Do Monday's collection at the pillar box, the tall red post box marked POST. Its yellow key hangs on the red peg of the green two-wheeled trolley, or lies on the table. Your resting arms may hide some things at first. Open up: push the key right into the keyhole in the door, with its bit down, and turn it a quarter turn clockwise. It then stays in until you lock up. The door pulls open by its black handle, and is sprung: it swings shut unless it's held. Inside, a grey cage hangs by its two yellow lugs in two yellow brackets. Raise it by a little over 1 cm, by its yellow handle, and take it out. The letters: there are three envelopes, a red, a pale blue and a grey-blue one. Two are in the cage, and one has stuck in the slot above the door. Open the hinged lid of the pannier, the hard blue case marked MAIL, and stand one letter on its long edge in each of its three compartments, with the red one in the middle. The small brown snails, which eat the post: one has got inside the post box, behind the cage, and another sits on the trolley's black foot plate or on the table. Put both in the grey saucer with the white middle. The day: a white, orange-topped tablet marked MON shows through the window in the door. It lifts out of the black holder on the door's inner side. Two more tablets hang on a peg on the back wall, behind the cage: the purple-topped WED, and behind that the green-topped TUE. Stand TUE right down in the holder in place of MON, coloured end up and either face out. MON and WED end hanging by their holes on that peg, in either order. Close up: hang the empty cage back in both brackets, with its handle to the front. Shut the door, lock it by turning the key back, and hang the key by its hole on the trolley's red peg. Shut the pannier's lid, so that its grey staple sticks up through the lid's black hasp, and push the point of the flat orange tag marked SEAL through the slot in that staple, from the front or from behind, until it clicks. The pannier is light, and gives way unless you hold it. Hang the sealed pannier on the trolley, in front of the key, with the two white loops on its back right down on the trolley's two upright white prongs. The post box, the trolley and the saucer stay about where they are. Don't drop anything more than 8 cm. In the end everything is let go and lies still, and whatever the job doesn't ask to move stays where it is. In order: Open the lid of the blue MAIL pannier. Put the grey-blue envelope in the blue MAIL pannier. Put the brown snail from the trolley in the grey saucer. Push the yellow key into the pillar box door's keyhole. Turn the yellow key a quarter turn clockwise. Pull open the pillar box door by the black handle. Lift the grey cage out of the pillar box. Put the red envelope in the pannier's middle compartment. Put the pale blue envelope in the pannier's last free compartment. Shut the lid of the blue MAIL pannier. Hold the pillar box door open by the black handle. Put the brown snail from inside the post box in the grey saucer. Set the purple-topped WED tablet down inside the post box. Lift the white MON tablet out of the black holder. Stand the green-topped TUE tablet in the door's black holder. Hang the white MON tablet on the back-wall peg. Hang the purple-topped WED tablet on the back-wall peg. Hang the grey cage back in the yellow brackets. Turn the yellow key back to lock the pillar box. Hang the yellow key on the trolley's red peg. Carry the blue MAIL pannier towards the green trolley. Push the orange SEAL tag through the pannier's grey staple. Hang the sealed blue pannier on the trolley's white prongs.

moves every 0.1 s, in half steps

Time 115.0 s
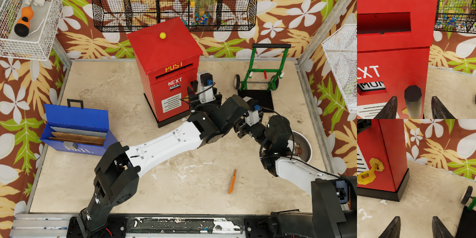C563 R545674349443523579581499559040 L509649358464521591593504536045

L496476499503502490500
L496476499503502490500
L496474501503502490500
L496474501503502490500
L496474501503502490500
L496474501503502490500
L496474501503502490500
L498476499503502490500
L499484497502500494500
L500494500
